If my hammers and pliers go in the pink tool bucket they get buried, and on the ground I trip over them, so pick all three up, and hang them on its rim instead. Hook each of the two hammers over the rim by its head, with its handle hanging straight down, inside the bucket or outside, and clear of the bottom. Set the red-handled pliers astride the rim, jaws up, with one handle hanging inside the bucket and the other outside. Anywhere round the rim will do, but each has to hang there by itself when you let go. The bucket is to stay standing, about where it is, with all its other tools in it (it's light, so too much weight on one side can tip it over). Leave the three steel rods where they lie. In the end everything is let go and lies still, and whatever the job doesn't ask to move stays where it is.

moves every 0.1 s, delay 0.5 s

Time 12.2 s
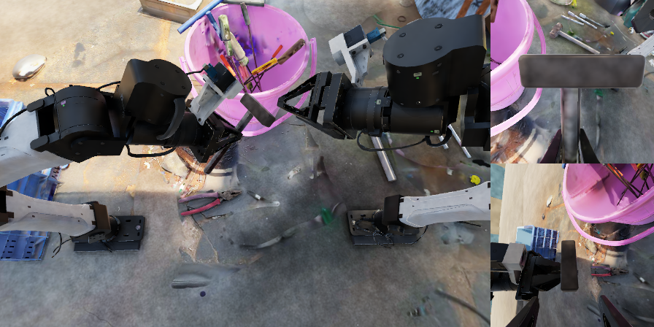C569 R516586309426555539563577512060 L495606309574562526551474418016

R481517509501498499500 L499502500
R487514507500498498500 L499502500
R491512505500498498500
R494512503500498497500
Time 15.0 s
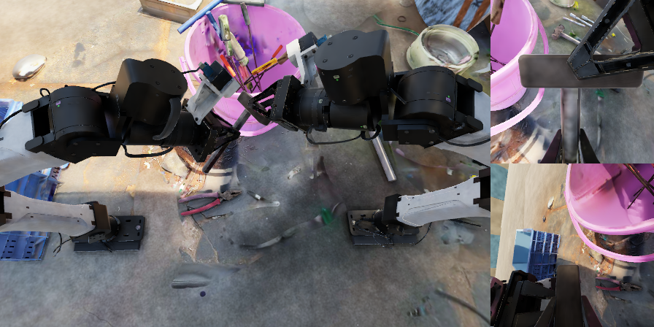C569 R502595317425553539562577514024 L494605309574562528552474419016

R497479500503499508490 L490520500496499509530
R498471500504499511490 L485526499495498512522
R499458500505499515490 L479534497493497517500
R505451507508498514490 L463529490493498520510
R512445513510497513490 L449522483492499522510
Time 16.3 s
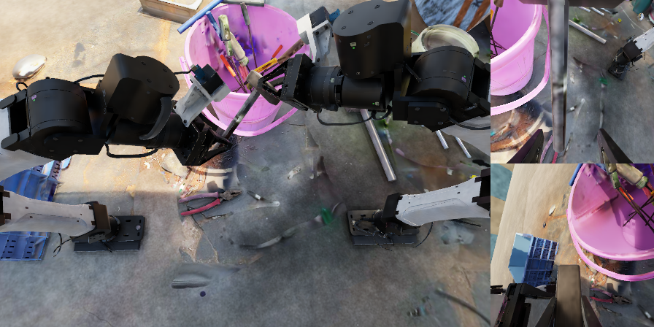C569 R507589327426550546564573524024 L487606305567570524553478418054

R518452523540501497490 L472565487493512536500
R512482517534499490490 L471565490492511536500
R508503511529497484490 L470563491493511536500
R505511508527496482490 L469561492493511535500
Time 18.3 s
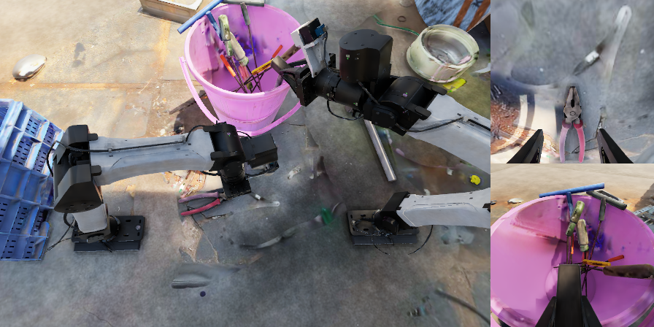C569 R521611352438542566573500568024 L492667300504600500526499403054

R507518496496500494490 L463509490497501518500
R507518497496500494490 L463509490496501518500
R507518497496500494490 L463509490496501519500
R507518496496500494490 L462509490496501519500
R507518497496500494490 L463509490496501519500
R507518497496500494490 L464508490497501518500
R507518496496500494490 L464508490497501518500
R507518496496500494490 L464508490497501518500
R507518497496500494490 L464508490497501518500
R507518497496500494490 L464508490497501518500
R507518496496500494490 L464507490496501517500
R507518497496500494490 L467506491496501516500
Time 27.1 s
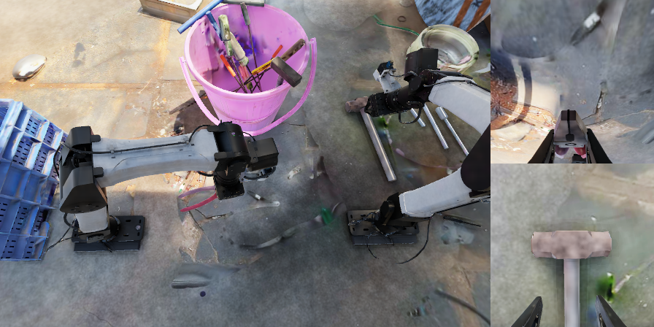C569 R603671364494593536598499518054 L485661297492600498523500403030

R497515493497499502500 L528399515507504456490
R497511493497499502500 L527393515508504455490
R497507494497499502460 L526385515510506453490
R497507493497499502460 L525379514512508450490
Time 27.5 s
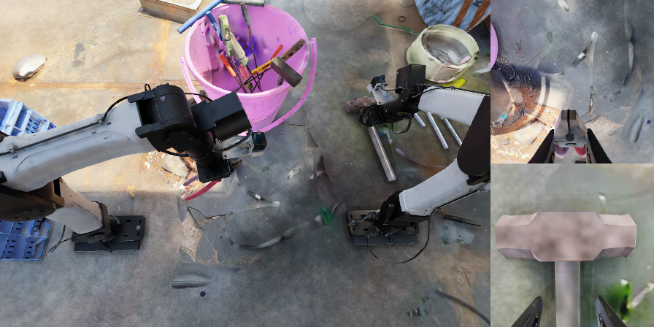C569 R605684363494594534598500518054 L488630302532595502521495402030

R497507492497499502465 L523376517515510448490
R498507492497499502479 L521373519517512446490
R498507492497499502479 L520386535520513449490
R498507492497500502479 L520399548522513452490
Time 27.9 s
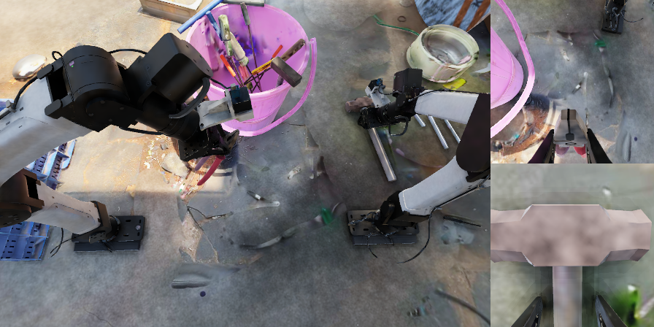C569 R605686363494594534598500518045 L489608305558581506520492402030

R498507492497500502490 L518432557520511463490
R498507492497499502490 L520461559517510472490
R498496491496500502490 L520486551512508482490
R498485491495500502490 L517500543509507488490
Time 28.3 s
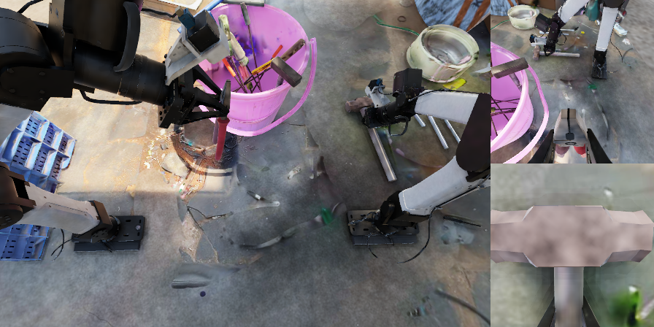C569 R604686363493594534598500519021 L491581311584554508515492401030

R498468489494500502490 L514493527510506489490
R498452488493500502490 L511481514512506489490
R498436495498500502490 L510473505513506488490
R498423504504500501490 L510471504513506488490
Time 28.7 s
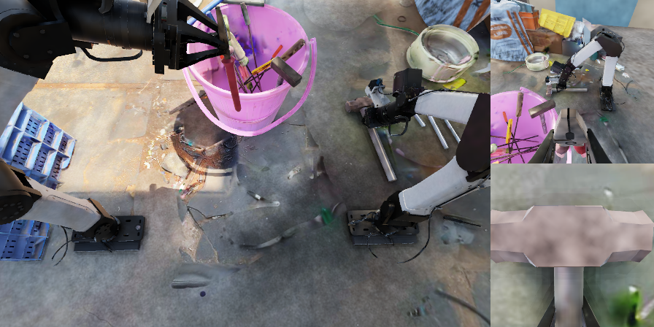C569 R604686363493594534598500519021 L492569329595530510512496401030

R499417520513500501490 L510472505513505488490
R500414534522500500490 L509472506513504488490
R500427537524500501490 L509473506512504489490
R499441531522500501490 L509474506512504489490
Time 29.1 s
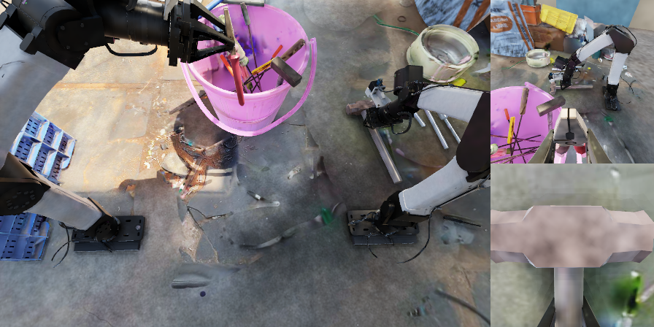C569 R604684358493597523598503519021 L493576337595530509512492401030

R499452525518500501490 L509475505512504489490
R498457522516500501490 L509475505512504489490
R498456524517500501490 L508475505511504490490
R499455527519500501490 L508475505511504490490
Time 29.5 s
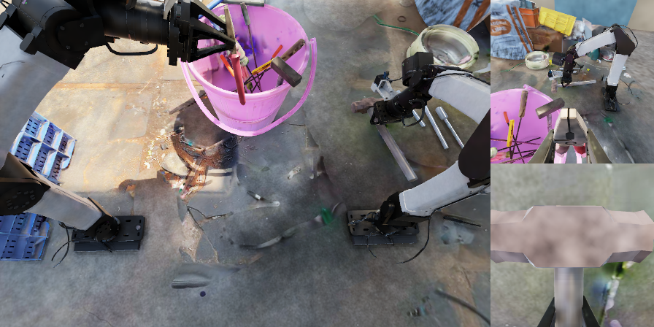C569 R605672356493598517598503519021 L493575337595529508510493401030

R499455529519500501490 L508474505511504490490
R499455530520500501490 L508475505511504490490
R499455530520500501490 L508474505511504490490
R499455530520500501490 L508474505511504490490
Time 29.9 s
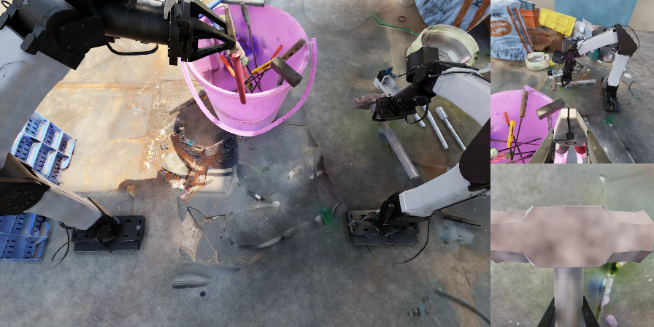C569 R605670356494598518598503519021 L493575337595529508510493401030

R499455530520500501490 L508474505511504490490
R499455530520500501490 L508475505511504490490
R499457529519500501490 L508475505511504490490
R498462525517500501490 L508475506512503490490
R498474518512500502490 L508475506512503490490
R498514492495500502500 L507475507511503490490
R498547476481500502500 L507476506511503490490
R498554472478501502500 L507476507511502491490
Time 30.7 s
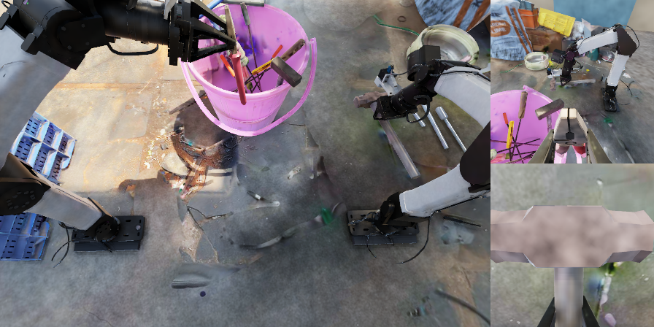C569 R605667358494598521598502519021 L494575337596529507509493401030

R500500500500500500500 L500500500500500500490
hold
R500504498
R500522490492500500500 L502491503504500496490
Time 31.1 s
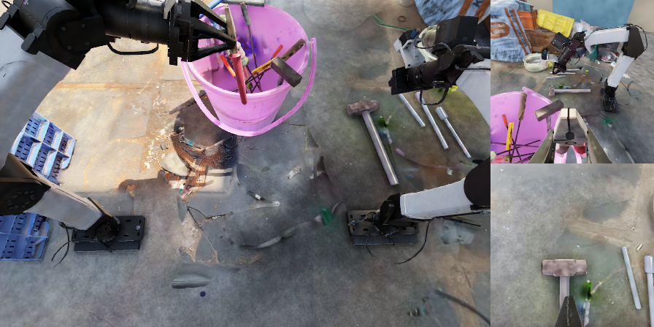C569 R605646371494585551598496519000 L494574336596528507509494401030

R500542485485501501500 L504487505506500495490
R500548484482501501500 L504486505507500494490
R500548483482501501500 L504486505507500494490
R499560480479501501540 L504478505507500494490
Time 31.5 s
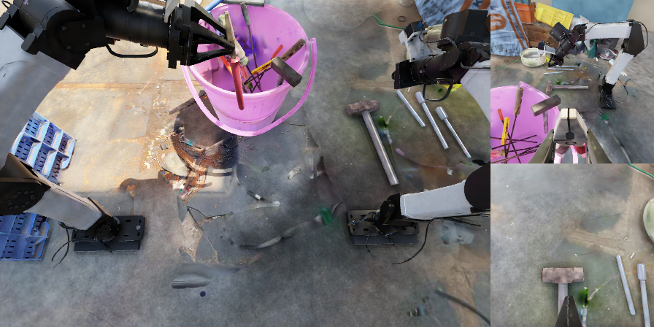C569 R605638374494580560598493519000 L493577335595531505509489401030

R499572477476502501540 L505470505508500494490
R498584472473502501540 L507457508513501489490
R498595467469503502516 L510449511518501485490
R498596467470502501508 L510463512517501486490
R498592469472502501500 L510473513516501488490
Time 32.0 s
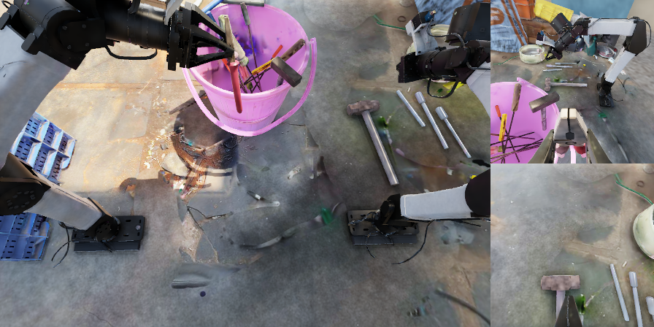C569 R605634375494577564598492519015 L493578335594533505509488401030

R499587467474502500500 L509488512511501492490
R499585465474502500500 L507502510506501496490
R499574466476501500500 L505502508504501496490
R499564468478501500500 L504495507506500495490
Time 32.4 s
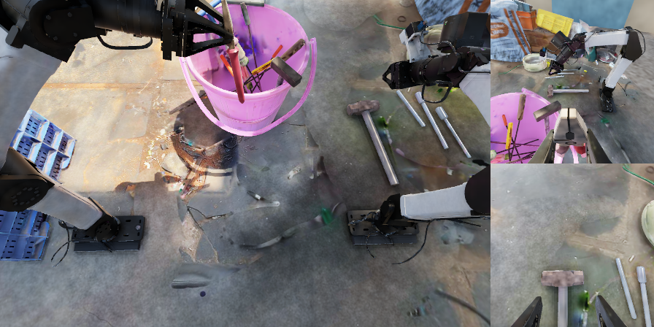C569 R604642373493581559598494519054 L493570335596528506508494401030

R500555469479501499500 L503484505508500493490
R500553469479501499500 L502479504509500492490
R500554468479501500500 L502478504509501492490
R500554468479501500500 L502478504509500492490
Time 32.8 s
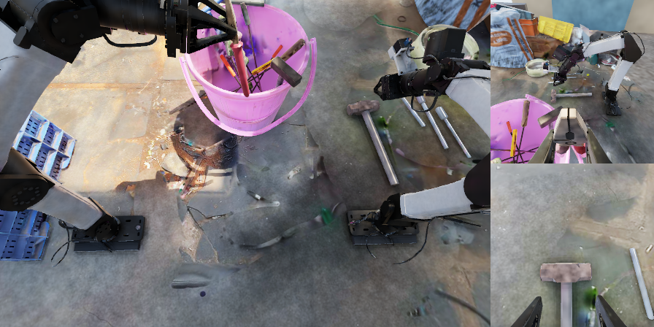C569 R604653371493585553598497519054 L494571337596526507508496400030

R500554467478501500500 L502478504509500493490
R499554467478501500500 L502478504509500493490
R499555467478501500500 L502478504509501492490
R499555467478501500500 L502478504509501492490
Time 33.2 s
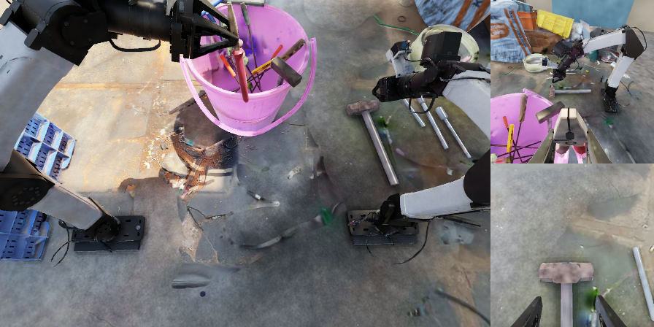C569 R604655372493585553598497519054 L495574337596528506508494401030

R499555467478501500500 L502478504509500493490
R499555467478501500500 L502478504509500493490
R499555467478501500500 L502478504509500492490
R500549469480501499500 L502478504509501492490
R500535474484501499500 L502479504509501493490
R500518483491501499500 L502478504509500493490
R500509489495500500500 L502478504509501492490
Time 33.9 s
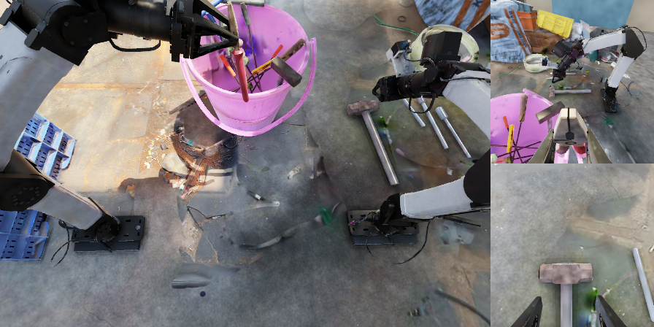C569 R604655372493585552598497519054 L495574337596528506508494401030

R500509490495500500500 L502478504509500493490
R500508490495500500500 L502478504509500493490
R500508490495500500500 L502478504509500492490
R500508490495500500500 L502478504509501492490
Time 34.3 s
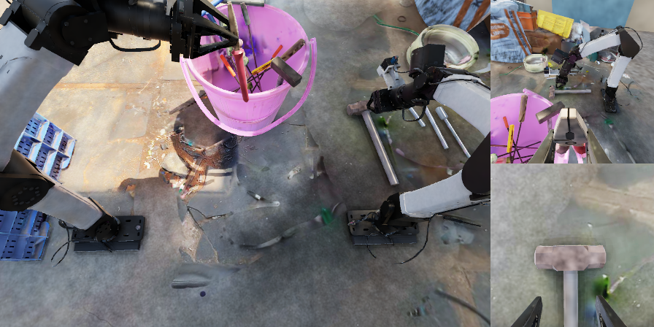C569 R604666366493591540598499518054 L495574337596528506508494401030

R500508490495500500500 L502478504509501493490
R500508490495500500500 L502478504509500493490
R500508491496500500500 L502479504509501493490
R500507493496500500500 L502478504509500492490
R500505496 L502478504509500492490
R500503498 L502478504509500493490
R501502499 L502479504509500493490
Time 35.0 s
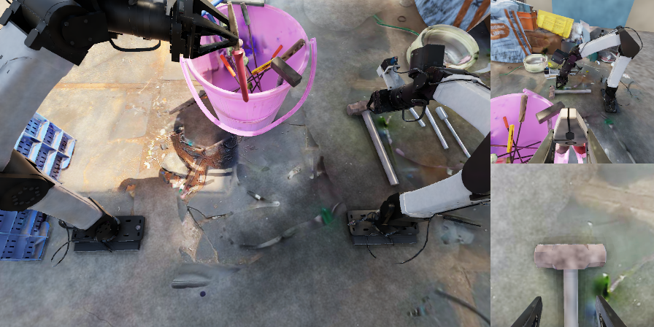C569 R604666365493592539598500518054 L495574337596528506508494401030

L502479504509500493490
L502479504509500493490
R502513504501500500500 L502479504509500493490
R503525507502499499500 L502479504509500493490
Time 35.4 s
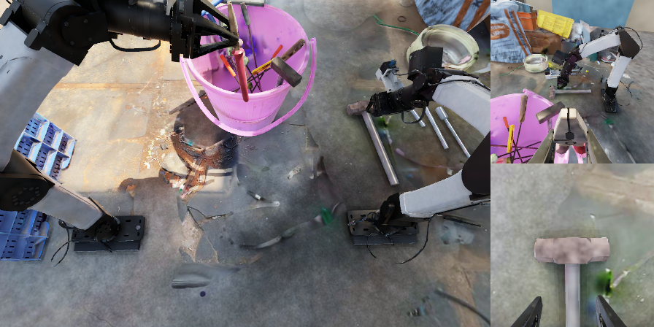C569 R604667363493593537598500518054 L495574337596528506508494401030

R504536507 L502479504509500493490
R505538508503499499500 L501480503508500493490
R505529510504499499500 L501483502507500494490
R504522510505499499500 L500486502506500495490
R503515508504499499500 L500487501505500496490
R502513504503499500500 L500489501504500496490
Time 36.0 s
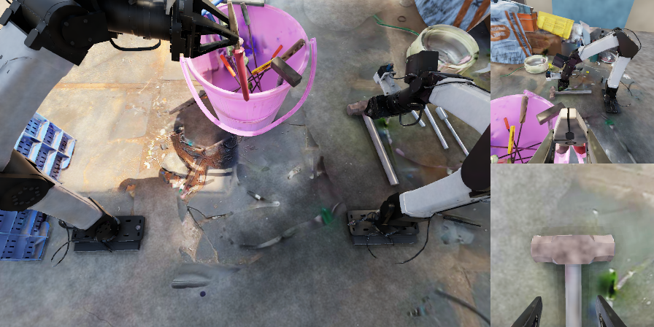C569 R603673363493594534598501518054 L495573338596527507508495400030

R503508504 L499489501504500496490
R502504504 L499489501504501496490
R502502505502499500460 L499489501504501497490
R501502504502499500460 L500490500504501497490
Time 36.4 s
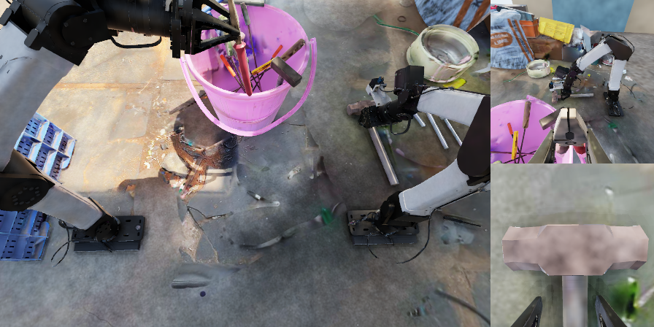C569 R604684362493594533598501518054 L495571338597524507508498400030

R501502503502499500465 L500490499504501497490
R501499501501499500479 L501491499503501497490
R502499501501499500479 L501491499503501497490
R501500501501499500479 L501491499503501497490
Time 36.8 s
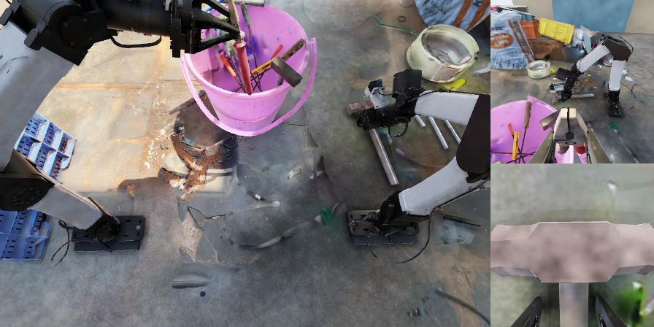C569 R604686362493594533598501518045 L495571338597524508508498400030

L501491499503501497490
L501491499503501497490
L505491504503501497490
L509491508503501497490
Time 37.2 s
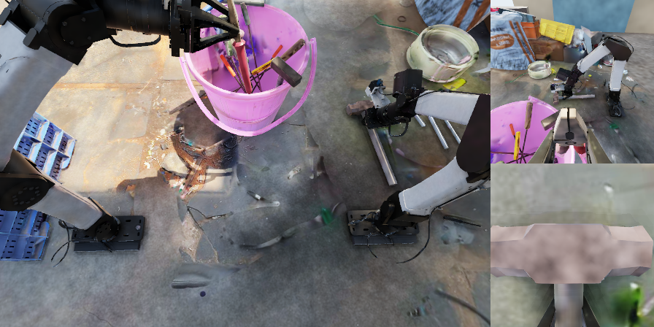C569 R604686362493594534598501518021 L495571339597524508508499400030

L512494511503501497490
L515502515502501497490
R499490499500498500490 L513516513
R499481497498498500490 L511522510499500500490
R499466495497499501490 L509526506
R498451493496499501490 L506525503499499502490
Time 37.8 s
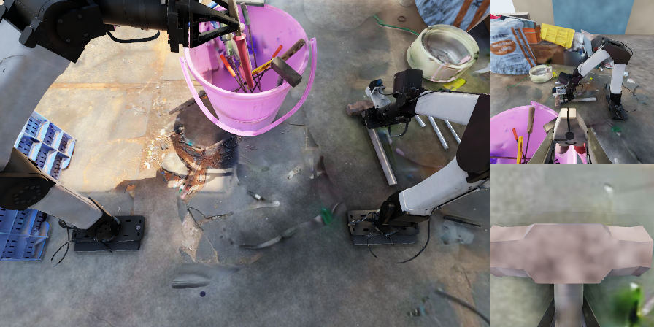C569 R604686362493594534598501518021 L495567339598520509508502400030

R498451497 L503513500
R499439506505501501490 L501511498504498500490
R500427519512501500490 L502514497507498500490
R501430528516501500490 L502512497506498500490
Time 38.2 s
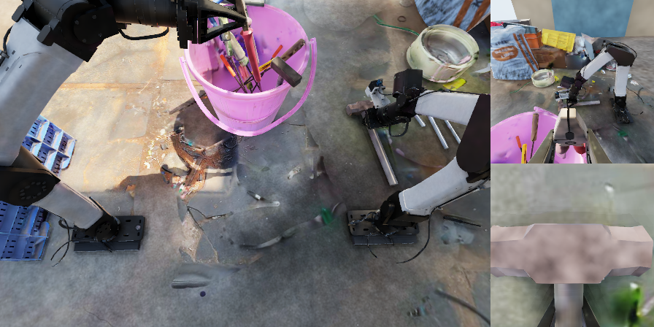C569 R604686361493594532598501519021 L498570342598519508508504400030

R502436534519501500490 L503506498505499500490
R502444536520501500490 L503505500503498500490
R502440537522501499490 L506520499503498503490
R502431540524501499490 L509534497504499505490
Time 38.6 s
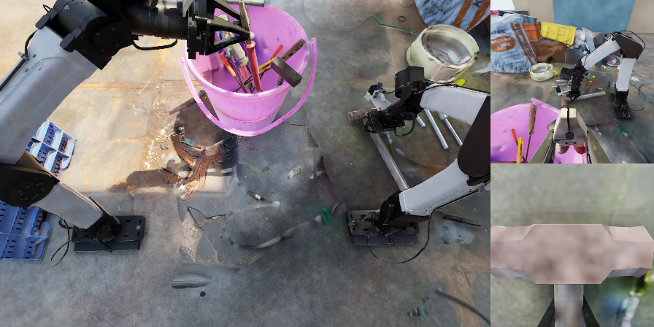C569 R604682353491598516598505520021 L499577344597521508508502400030

R502431542524501499490 L508533497502499505490
R502434542525501499490 L508533500499499506490
R502441539524501499490 L510547503497498509490
R501447535522501500490 L512562502497498511490
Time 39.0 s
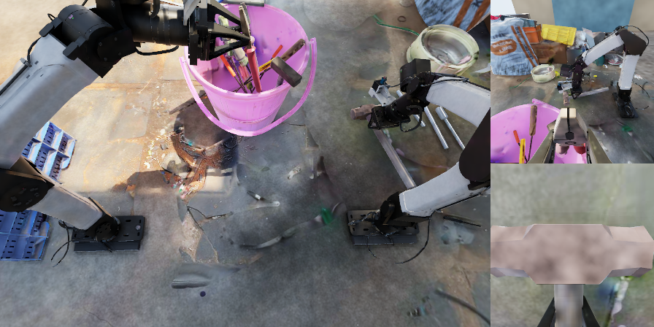C569 R604677353492599515598505519021 L500578343598520509508507401030

R501449534521501500490 L512573501495498514490
R501449534521501500490 L512573502491498515490
R501449535521501500490 L511572505488498516490
R501449535522501500490 L510572508485497517490
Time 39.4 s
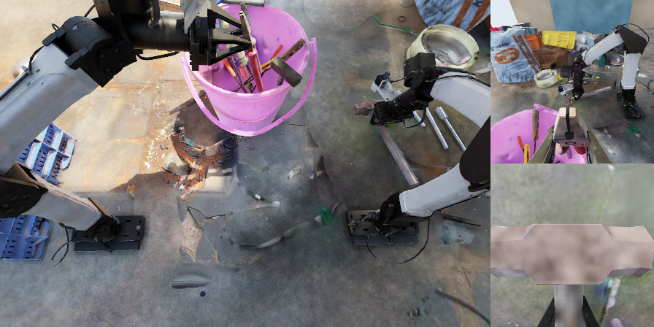C569 R604673354492598517598505520021 L500578341598516510508514401030

R501449535522501500490 L509573508484497518490
R501449536522501500490 L509573507484497518490
R501449536522501500490 L509573508483497518490
R501449536522501500490 L509573508483497518490
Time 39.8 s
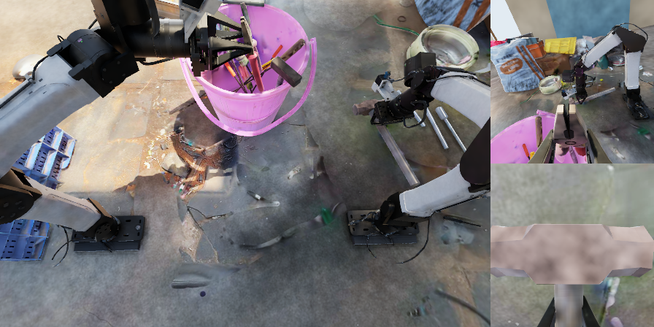C569 R604673354492598517598505520021 L501578339599511511508524403030

R501449536522501500490 L509573507483497518490
R501449536522501500490 L509573508483497518490
R501451534521501500490 L509573507483497518490
R501457530519501500490 L509573507483497518490
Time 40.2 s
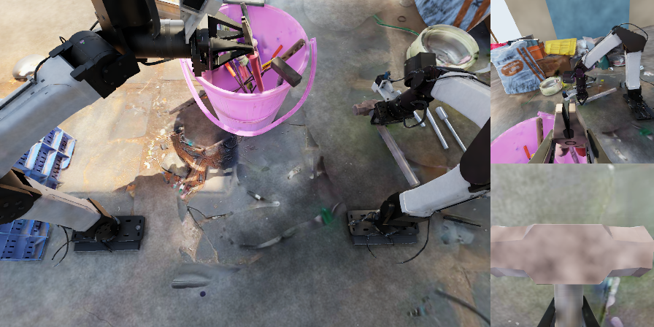C569 R604673354492598517598505520021 L501578339599511511508525403030

R500470523514501500490 L509573507483497518490
R499482516509501501490 L509573507483497518490
R500500500500500500490 L500500500500500500490
hold
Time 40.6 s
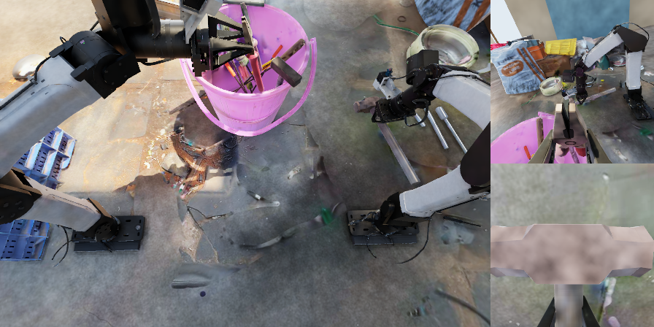C569 R604668357493597523598503520021 L501578339599511511508525403030

L501502501
R500499503 L501502500
R500498505 L501502500
R500498506 L501502500
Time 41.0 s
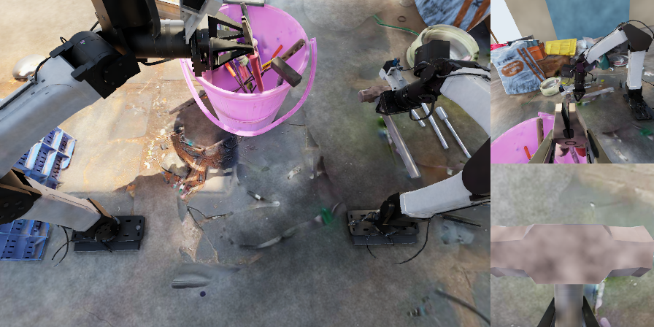C569 R605663360493595529598501520021 L501578339599510511508525404030

R501498506 L501502500
R501498506 L499496496497500502490
R500498506 L496491493495500504490
R500498506 L493487489491500506490
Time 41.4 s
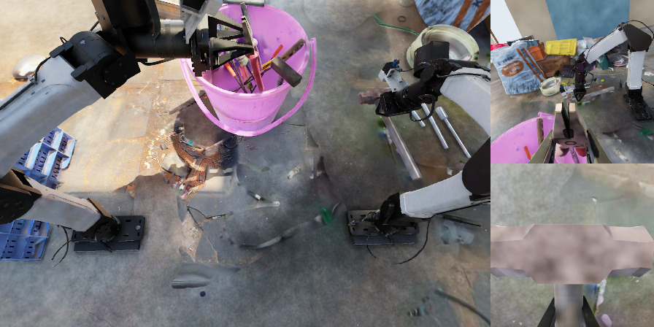C569 R604664358493596527598501520021 L501578339599510511508525404030

R501498506 L493487486489500508490
R500498506 L495494488489500507490
R500498506 L499501491490500507490
R501498506 L502512497490500506490
R501498506 L504514501492499506490
R500498506 L505515503493499504490
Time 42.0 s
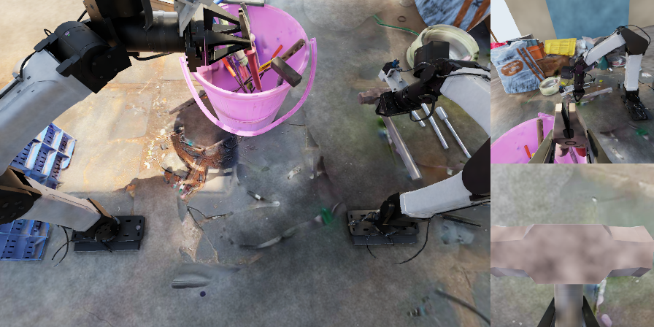C569 R604664358493596527598501520021 L499573337599512510507523403030

R500498506 L505512503494499503490
R501498506 L505510503495499503490
R501498506 L505510503496499503490
R501498506 L505510504496499503490
